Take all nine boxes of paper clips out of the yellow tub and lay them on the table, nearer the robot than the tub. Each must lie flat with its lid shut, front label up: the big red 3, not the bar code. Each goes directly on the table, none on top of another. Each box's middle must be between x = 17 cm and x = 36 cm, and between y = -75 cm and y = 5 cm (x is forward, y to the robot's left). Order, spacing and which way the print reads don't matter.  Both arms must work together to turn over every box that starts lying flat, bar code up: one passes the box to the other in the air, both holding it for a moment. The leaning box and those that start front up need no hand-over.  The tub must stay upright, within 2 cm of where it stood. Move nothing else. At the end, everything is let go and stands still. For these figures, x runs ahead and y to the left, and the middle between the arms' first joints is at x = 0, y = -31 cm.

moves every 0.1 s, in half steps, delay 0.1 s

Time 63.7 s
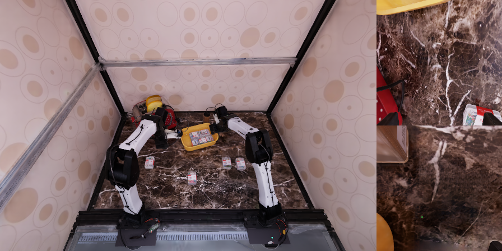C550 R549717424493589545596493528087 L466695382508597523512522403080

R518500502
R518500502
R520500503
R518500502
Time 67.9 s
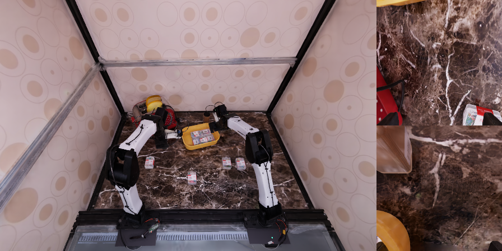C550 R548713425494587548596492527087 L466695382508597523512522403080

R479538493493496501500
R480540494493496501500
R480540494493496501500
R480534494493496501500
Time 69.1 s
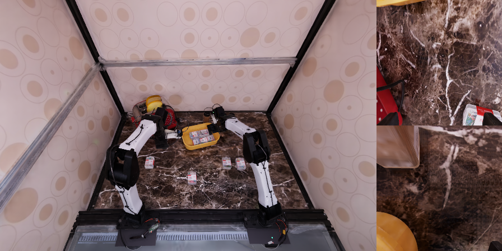C550 R545718425493589545596493528087 L466695382508597523512522403080

hold
R497498500 L500500500500500500481
R493498498 L500500500500500500480
R483498497 L500500500500500500489
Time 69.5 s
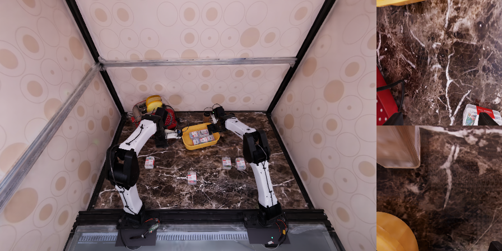C550 R545718425493589545596493528087 L466695382508597523512522403066

R476502493
R470504490
R469508488
R479510490
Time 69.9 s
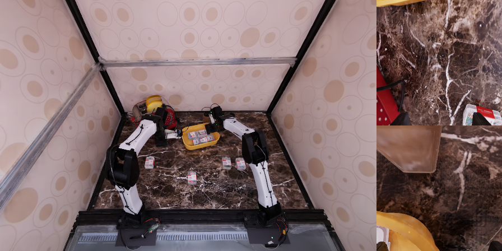C550 R540716424491588546595494529087 L466695382508597523512522403061

R489512494
R500512497499504496500
R508510500499504496500
R510500499499504496500 L510500510
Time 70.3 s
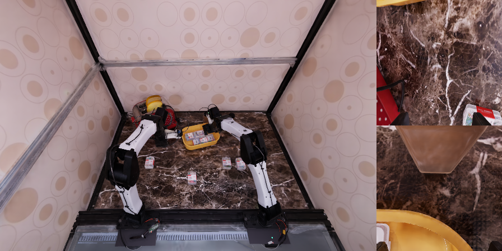C550 R537717423491588546595495530087 L466695382508597523512522403061

R513488499499504496500 L521502519503498500500
R517464497500504494500 L542502537504494499500
R521444499500504494500 L563498556509494497500
R523436498 L566490562513492496500
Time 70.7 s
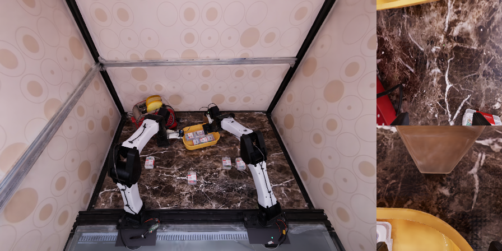C550 R537715423491589545595495530087 L469697384507597522513521403061

R535424496 L564492563513490496500
R551420492 L563492565513488496500
R561410491 L570490572514488495500
R555412497 L552492553511490497500
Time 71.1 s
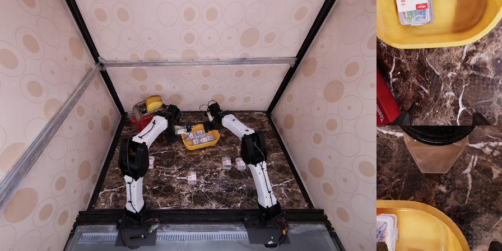C550 R538709422492590543595494529087 L480698393507596526516524404061

R561418500507502499500 L552494550511490497500
R568432495507500499500 L554496553511490497500
R572444491 L565498565511490497500
R565458490 L552502547509492497500
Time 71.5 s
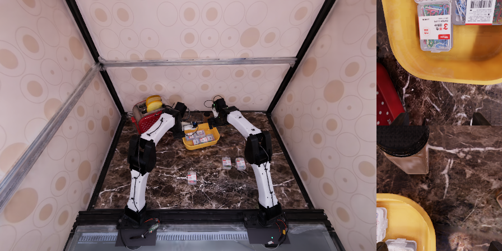C550 R545701422492589545596494528087 L489698401507595530520528406061

R550466491 L543508536504492499500
R534474492 L532510527503494500500
R527476491 L535506536507494499500
R524476490 L532510530506496500500
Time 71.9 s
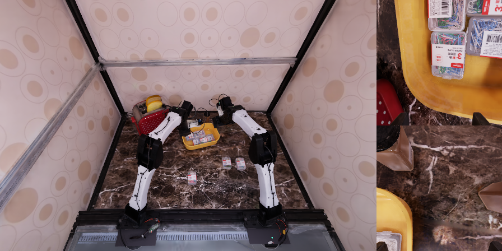C550 R551699422493589545596494528087 L496701407508594532523530407061

R528474492 L528508523
R530472493 L522504520
R528470495 L515498513
R524472493 L513498510
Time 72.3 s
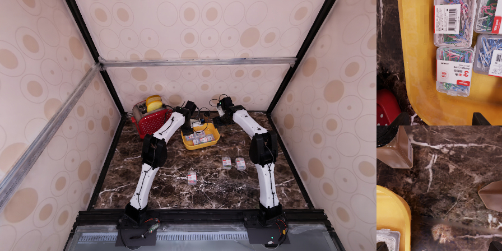C550 R552699422492589544596494529087 L500703410507594533524530408061

R521474493 L514502512
R521474493 L517506514
R521474493 L517508514
R518474496 L515506513
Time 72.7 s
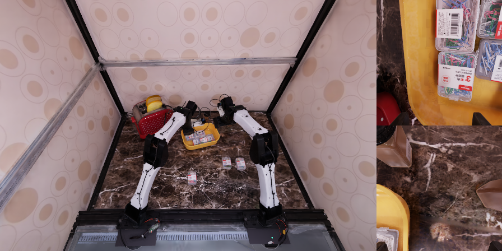C550 R553698421493589544596494529087 L501704411507594533525530408061

R513482499 L513500510
R504496499 L510496507
R501508499 L508494506
R499512499 L508494506
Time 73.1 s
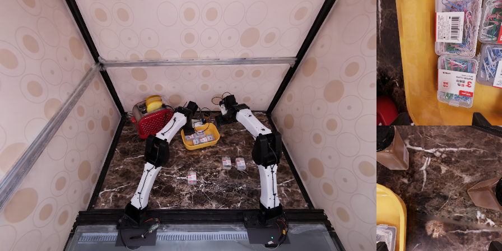C550 R555694421493588547596493528087 L501706412507594533525530408061

R500508500 L508494506
R499508501 L508494506
R499506501 L508494506
R499506501 L504498504
